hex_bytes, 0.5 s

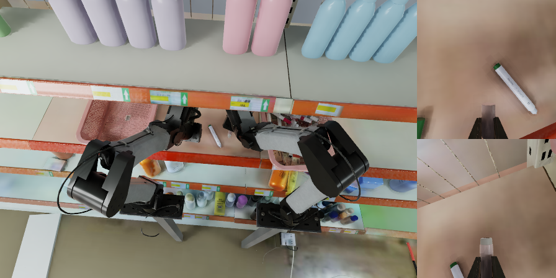R 111 762 509, -7 66 75, 91 35 -22, 12. L -35 776 458, 37 80 48, 92 -25 -29, 13. Camera 844, 1 88 48, 100 -1 0

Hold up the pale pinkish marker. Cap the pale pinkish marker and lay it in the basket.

8ED6BF8F496E91DBB8FFF74C9567C143076F736FFF
